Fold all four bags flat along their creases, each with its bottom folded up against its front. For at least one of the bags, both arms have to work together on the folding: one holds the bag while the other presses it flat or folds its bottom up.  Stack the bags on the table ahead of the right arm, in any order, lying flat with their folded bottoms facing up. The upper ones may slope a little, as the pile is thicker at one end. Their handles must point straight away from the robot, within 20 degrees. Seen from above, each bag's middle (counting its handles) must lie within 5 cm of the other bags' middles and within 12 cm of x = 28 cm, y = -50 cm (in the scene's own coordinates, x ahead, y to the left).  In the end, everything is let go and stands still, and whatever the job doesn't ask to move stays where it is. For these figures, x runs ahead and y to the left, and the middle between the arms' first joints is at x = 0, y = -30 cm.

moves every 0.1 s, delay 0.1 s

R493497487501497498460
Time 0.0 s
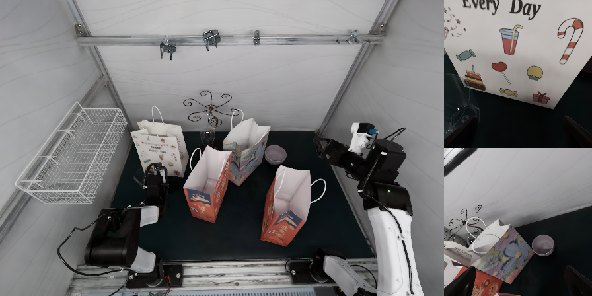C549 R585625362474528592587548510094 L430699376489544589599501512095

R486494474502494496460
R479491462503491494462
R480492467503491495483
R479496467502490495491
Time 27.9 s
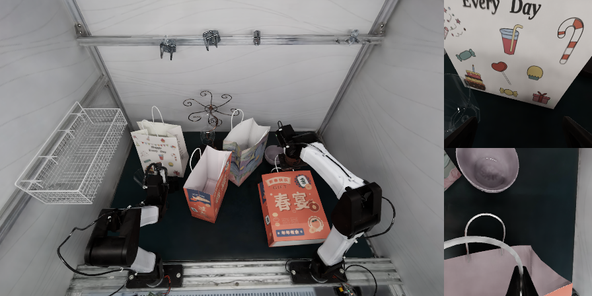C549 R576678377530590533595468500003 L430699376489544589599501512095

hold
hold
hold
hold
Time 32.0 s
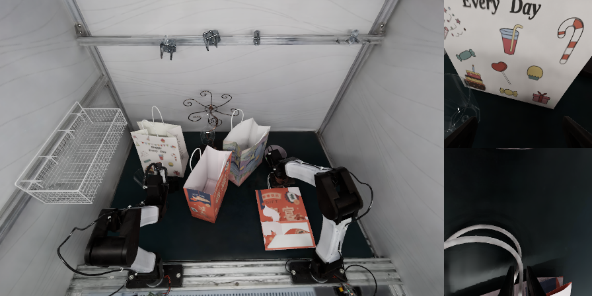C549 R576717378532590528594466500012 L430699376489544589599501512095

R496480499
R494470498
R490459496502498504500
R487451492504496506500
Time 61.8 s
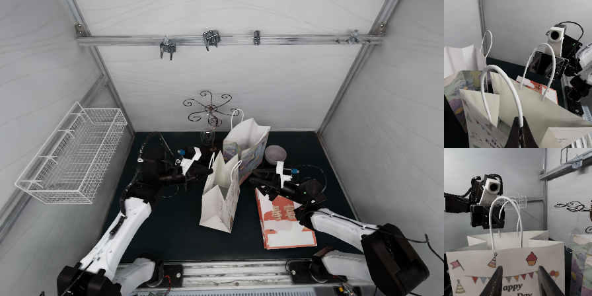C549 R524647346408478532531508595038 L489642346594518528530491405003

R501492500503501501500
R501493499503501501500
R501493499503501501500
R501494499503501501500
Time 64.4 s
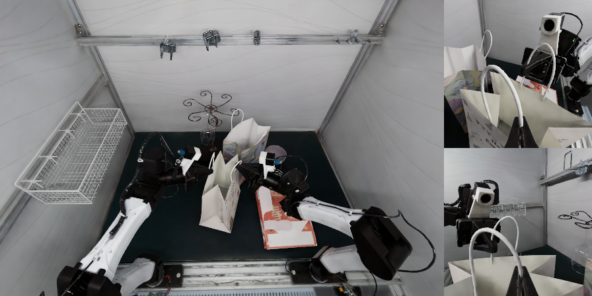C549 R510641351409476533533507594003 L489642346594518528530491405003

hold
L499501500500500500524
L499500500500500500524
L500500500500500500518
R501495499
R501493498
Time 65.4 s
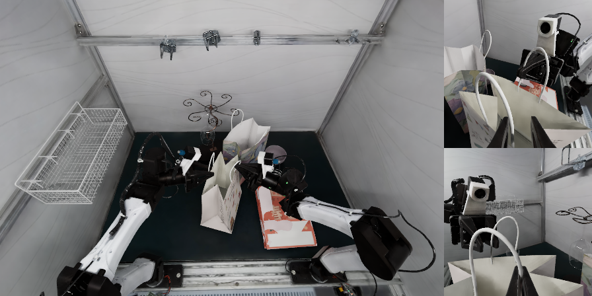C549 R509643352409478535535508594003 L488642345594518528530491405026

R501494497 L486498494
R501494497 L489499493
R501494497 L490498494
R501494497 L489496495
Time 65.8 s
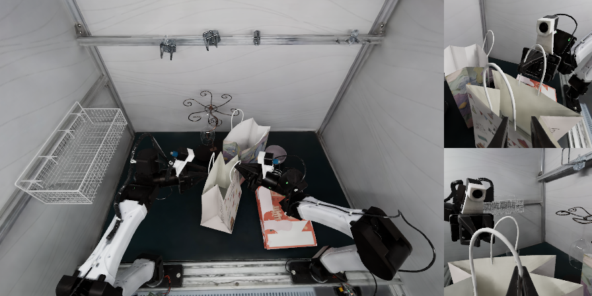C549 R509643352409478535535508594003 L483642344594518528530491405026

R501494497 L490494495
R501495498 L491493495
R501496498 L490493495
R500498499 L491493495
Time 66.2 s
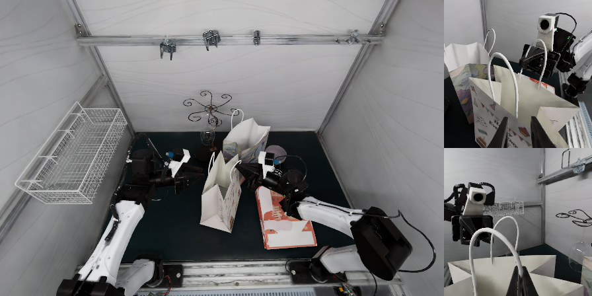C549 R510641352409477535534507594003 L480642343594518528530491405026

L494494496
L496494497
L498495497
L498494499
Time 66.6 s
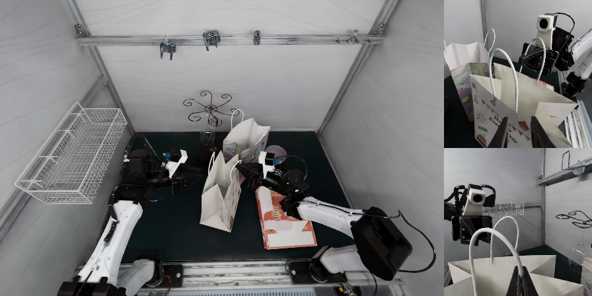C549 R510641352409476535534506594003 L479642342594518528530491405026

L498494499
L498494499
L498494499
L498494500
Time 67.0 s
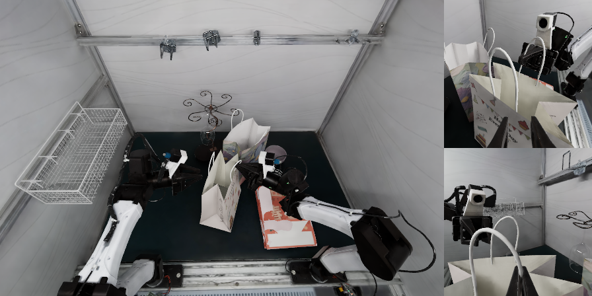C549 R509641352409476534534506594003 L479642342594518527529491405026

L498494500
L498494500
L498494500
L498494500
L499495500
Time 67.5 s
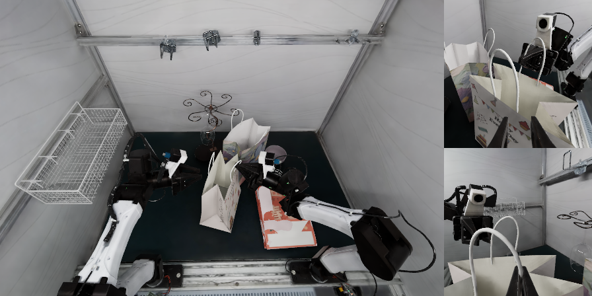C549 R509641352409476534534507594003 L478641342594518527529491405026

L499498500
hold
hold
hold
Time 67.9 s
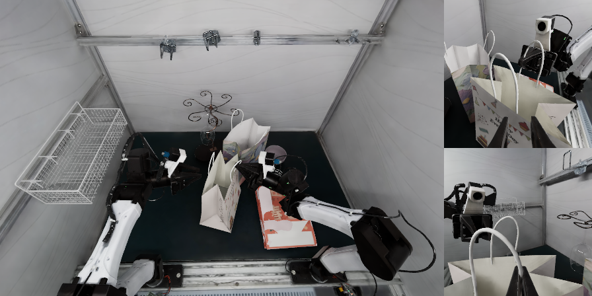C549 R509641352409476534534507594003 L478640342595518527529492405026

hold
R511491500495502499498
R522481500491503498498
R526477498489503497498
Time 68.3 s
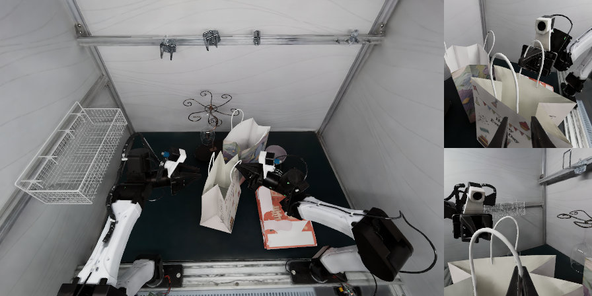C549 R511640351409477535534508594003 L478640342595518527529492405026

R528475500486505495498
R524486503479506492498
R522497506474507489498
R522502507472509487498
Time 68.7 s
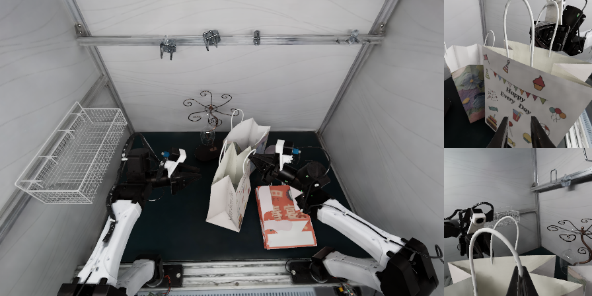C549 R520624350411478541539513591003 L478640342595518527529491405026

R522510507470511485498
R523516508469513484498
R526523507469515482498
R529529507470516481498
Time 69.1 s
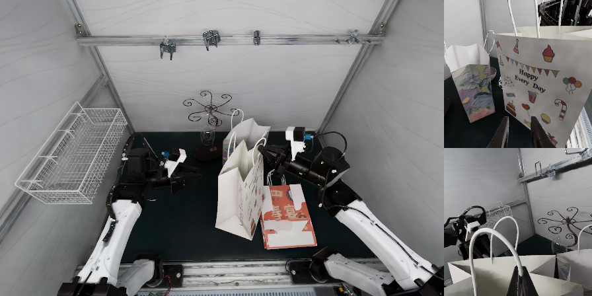C549 R527616350415495552549526583003 L478640342595518527529491405026

R528534506473515481498 L511509493499499504480
R526537504476513481498 L521517486498498507480
R524538504478511482498 L529525480496497510491
R517534504483508486498 L518523487496495509500
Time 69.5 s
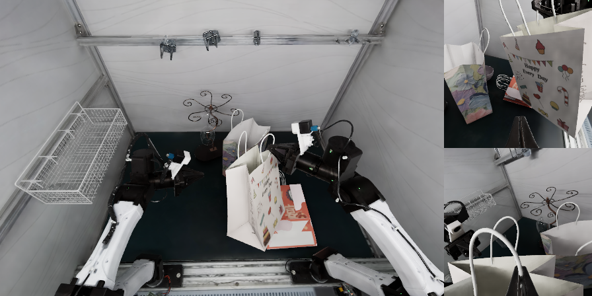C549 R535617351423517562563534570003 L483642339595521524527492404002

R517533505484508486498 L515527492496492510496
R518532504485508486498 L517532493495490511500
R522528506485509486498 L524537485494492513500
R517524504488506489498 L515527492496491510500
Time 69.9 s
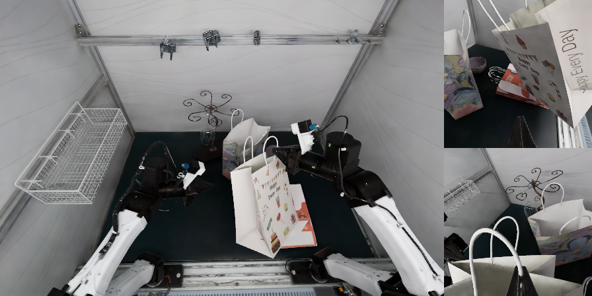C549 R540622352431533564572535560003 L491648332592530523526492404000

R517527504488506488498 L512526496497489510500
R518530504487506487498 L514530494497489510500
R521530506486507486498 L520534486496491512500
R517526505488506489498 L512525493498490509500
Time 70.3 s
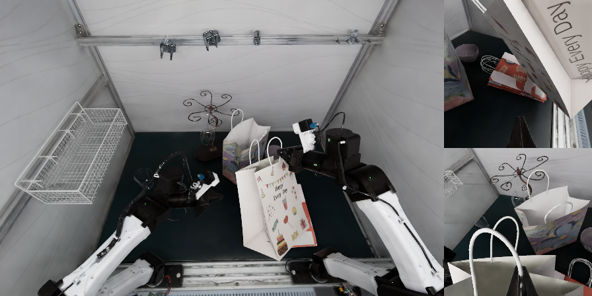C549 R545626354439545565579533551003 L498656326588541522528491404000

R517528505488506488498 L511523496499488508500
R518530506487506488498 L512527494499488509500
R521531509485507487498 L518532487499490510500
R517527507488505489498 L511523495500490507500
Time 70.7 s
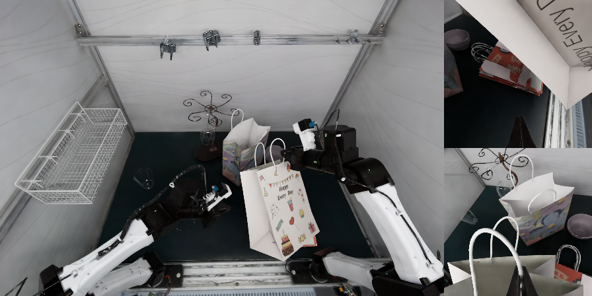C549 R550630356448556564585531543003 L505663319584550522530491405000

R517529506488505489498 L511524498500488507500
R518531506487506488498 L513525495501488507500
R520533510486507487498 L519530486500489509500
R516528508488505489498 L512524493501490507500
